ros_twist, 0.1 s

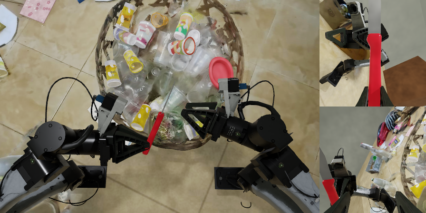R 181 -69 537, 40 91 -7, 45 -26 -85, 69. L 92 36 573, -1 -100 -1, -50 0 87, 18. Camera 47 -2 1085, 25 1 -97, 1 -100 -1

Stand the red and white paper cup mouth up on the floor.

right_twist: {linear: {x: 0.258, y: -0.069, z: -0.111}, angular: {x: -0.79, y: -0.09, z: -0.02}}
right_gripper: {position: 0.075}
left_twist: {linear: {x: 0.000, y: 0.000, z: 0.000}, angular: {x: 0.00, y: 0.00, z: 0.00}}
left_gripper: {position: 0.000}
